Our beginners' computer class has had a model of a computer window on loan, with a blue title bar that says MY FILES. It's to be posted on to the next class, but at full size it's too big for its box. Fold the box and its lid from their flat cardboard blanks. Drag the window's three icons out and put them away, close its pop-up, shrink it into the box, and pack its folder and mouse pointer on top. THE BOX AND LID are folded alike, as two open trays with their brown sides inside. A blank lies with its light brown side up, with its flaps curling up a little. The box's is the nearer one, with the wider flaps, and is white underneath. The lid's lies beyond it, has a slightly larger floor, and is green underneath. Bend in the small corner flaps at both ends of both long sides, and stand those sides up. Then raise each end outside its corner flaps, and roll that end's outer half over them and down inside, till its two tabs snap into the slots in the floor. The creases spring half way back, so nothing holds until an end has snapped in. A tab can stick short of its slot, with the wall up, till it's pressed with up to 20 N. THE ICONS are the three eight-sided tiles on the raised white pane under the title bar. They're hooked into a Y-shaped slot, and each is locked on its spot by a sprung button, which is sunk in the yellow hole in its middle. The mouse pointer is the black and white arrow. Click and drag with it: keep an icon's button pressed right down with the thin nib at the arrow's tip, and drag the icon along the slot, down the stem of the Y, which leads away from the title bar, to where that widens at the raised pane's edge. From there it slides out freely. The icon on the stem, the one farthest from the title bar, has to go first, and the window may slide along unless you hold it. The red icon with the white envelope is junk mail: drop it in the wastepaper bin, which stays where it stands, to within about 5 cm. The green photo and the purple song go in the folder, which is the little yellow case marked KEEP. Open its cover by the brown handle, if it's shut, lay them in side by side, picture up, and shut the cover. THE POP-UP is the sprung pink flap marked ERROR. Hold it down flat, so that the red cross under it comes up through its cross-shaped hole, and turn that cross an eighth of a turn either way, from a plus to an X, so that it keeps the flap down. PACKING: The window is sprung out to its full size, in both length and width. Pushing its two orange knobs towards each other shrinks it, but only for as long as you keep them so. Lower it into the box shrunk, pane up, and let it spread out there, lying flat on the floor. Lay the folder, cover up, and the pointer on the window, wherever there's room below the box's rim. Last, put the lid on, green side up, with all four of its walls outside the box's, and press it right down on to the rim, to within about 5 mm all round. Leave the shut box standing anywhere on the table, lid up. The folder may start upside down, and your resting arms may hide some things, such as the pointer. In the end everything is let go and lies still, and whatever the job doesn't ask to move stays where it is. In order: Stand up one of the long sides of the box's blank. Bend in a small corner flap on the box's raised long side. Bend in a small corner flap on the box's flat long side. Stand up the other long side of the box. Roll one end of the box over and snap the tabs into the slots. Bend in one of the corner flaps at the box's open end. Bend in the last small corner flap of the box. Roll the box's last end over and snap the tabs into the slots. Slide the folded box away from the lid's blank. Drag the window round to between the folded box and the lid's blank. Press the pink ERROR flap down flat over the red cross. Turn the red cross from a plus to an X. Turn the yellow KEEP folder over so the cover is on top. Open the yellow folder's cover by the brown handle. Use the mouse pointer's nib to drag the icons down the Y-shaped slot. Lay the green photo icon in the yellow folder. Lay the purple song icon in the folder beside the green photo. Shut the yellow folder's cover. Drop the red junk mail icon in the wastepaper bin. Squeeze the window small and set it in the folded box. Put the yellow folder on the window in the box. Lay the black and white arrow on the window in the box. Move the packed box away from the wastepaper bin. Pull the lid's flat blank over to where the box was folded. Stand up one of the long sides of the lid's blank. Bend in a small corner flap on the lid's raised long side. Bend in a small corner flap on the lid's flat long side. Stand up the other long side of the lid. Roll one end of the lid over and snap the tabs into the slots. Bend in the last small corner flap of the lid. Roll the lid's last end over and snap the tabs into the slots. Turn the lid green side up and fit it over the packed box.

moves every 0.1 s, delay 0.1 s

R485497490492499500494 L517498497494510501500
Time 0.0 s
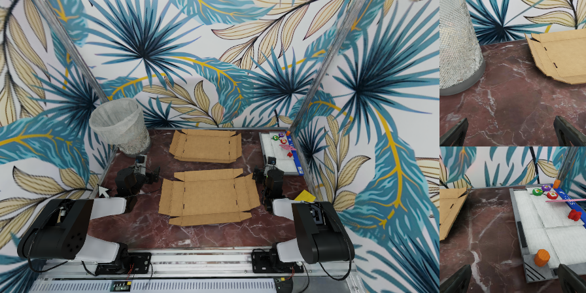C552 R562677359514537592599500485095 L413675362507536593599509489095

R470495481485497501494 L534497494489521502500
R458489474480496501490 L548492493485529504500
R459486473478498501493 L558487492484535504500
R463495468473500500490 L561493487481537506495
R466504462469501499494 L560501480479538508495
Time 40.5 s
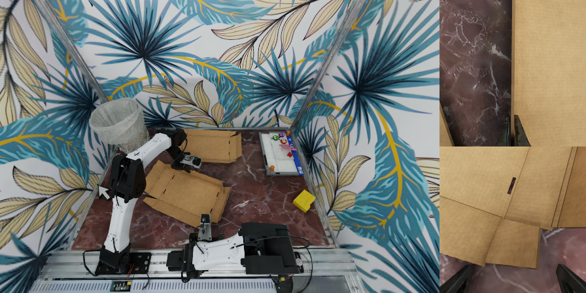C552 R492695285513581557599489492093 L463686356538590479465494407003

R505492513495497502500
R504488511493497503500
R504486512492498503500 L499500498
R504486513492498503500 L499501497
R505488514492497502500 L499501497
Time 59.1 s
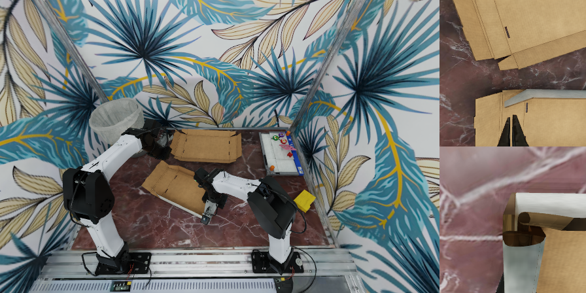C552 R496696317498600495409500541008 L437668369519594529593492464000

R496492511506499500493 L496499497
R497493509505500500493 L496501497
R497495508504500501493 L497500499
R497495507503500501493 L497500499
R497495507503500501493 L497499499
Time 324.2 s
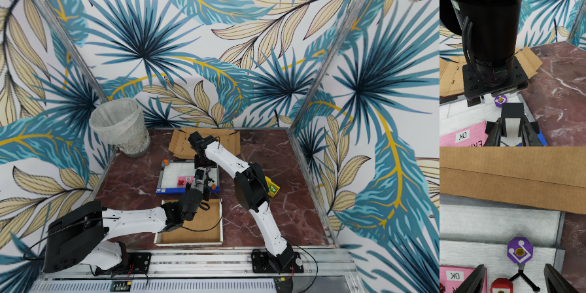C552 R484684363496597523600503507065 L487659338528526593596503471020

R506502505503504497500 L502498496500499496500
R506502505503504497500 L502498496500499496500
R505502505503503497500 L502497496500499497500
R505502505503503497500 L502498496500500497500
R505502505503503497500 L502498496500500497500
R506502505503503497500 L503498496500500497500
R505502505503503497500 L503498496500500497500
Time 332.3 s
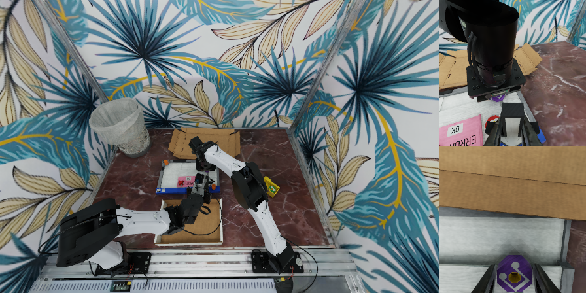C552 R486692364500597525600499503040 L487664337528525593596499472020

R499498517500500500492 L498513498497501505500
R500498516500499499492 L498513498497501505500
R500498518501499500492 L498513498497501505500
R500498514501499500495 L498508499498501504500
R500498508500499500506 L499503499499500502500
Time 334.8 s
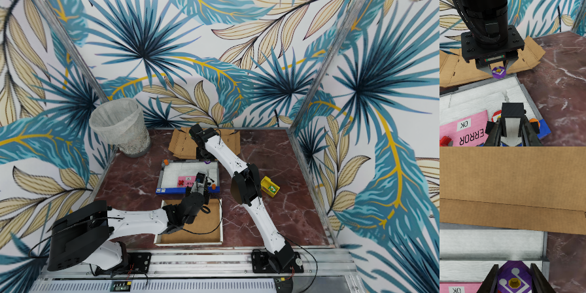C552 R486680371500597525600499502034 L486665336526531592596506471020

R497497500 L506469503505500491500
R497497500 L506469503505500491500
R497497500 L506469503505500491500
R497497500 L506470503505500491500
R497497500 L505475503504500492500
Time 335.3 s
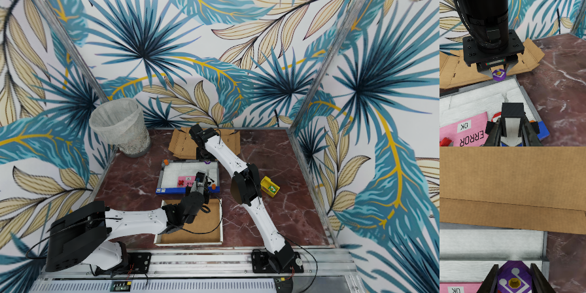C552 R486680371501597525600499502034 L486662336526529592596504471020

R497497500 L503485502503500494500
R497497500 L502494501502500497500
R497497500 L501497501
R497497500 L501498501
R498498500 L501498501
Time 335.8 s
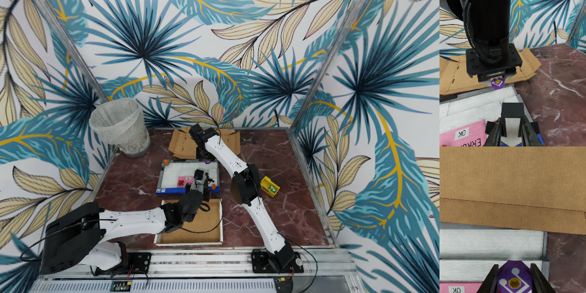C552 R486680371500597525600499502034 L487657337528526593596500471020

L501498501
L501498501
hold
hold
hold
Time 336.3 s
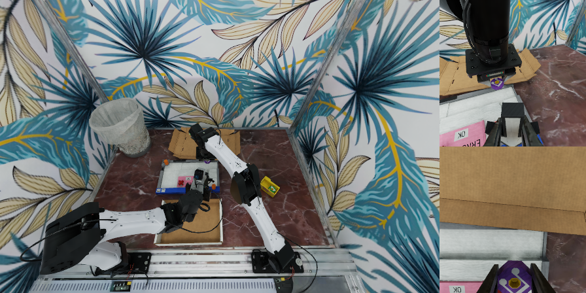C552 R486679372500597525600499503034 L487657337528525593596500471020

hold
L500502500
L500503500
L500503500
R520494492 L499503500
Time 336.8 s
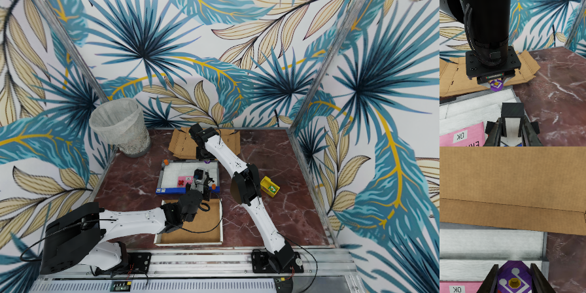C552 R486679372500597525600499503034 L488656337528524593596499471020

R541489483 L499503500
R557479476 L499503500
R560456485508501505500 L499504500
R555447493512500508500 L500503499
R554454488511499507500 L499503500
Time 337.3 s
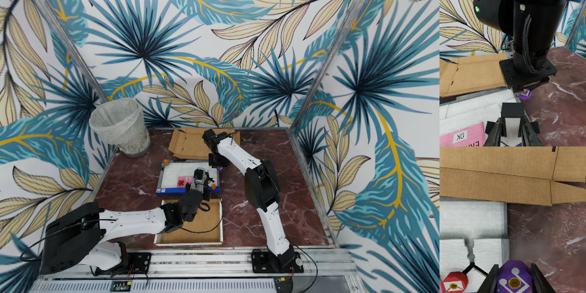C552 R505680361505598518600494502034 L488656337528524593596499471020

R554465482507498504500 L499504500
R556473478505497503500 L499504500
R552481480503508502500 L499504500
R548487481503519503500 L499504500
R544493483502529503500 L499504500
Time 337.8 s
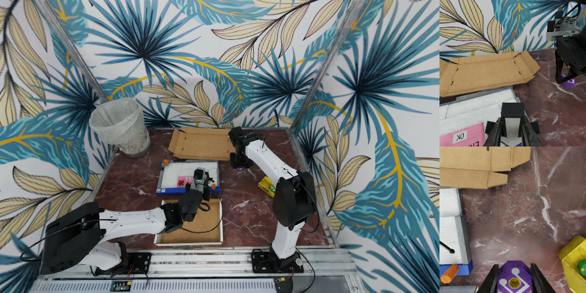C552 R529670354504598522600497496034 L488656337528524593596499471020

R544498481501536502500 L499504500
R547498481501540502500 L499504499
R549497479501542501500 L499504500
R548498478501541501500 L499504500
R546500478501539500500 L499504500
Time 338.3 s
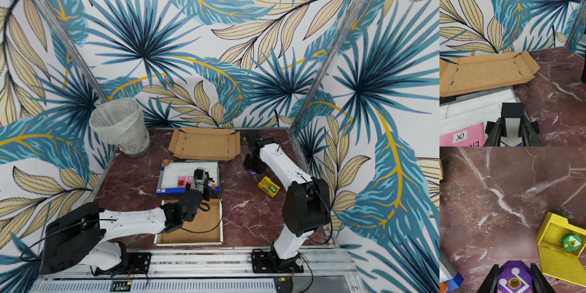C552 R545672349510598516590498456034 L488656337528524593596499471020

R536507481502527500500 L499504499
R527512484502517499500 L499504500
R520516488503508499500 L499504500
R518516493505505499500 L499504499
R519515496506503499500 L499504499
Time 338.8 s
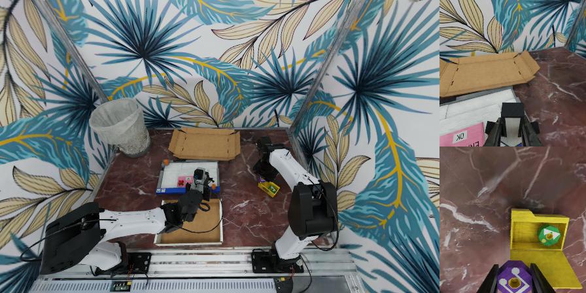C552 R556679342514599509575496434034 L488656337528524593596499471020

R519514497506502499500 L499504499
R513506500506501499500 L499504500
R507499501506500499500 L499504500
R503494501506499500500 L499504500
R502493499505500500500 L500503499
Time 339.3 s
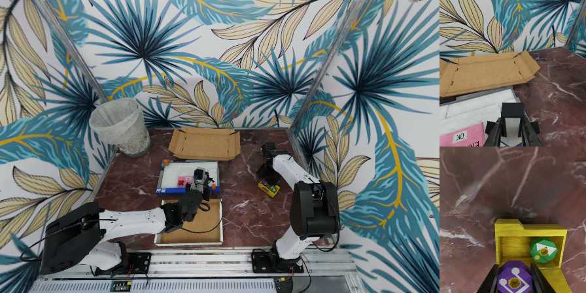C552 R561685342514598510573497432034 L488656337528524593596499471020

R502493497503500500500 L499503499
R502493496503500500500 L499503500
R502493496503500500500 L499504500
R502493496503501500500 L499503500
R502493496503501500500 L500503499
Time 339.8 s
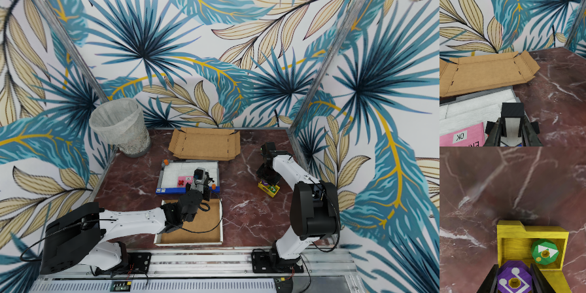C552 R561685342514598511574497433034 L488656337528524593596499471020

R502493496503501500500 L499503499
R502493496503501500500 L499503500
R502493496503501500500 L499503500
R502493496503501500500 L500503499
R502494497 L500503499
R502497498 L499503500
L499503500
R501502498 L499503500
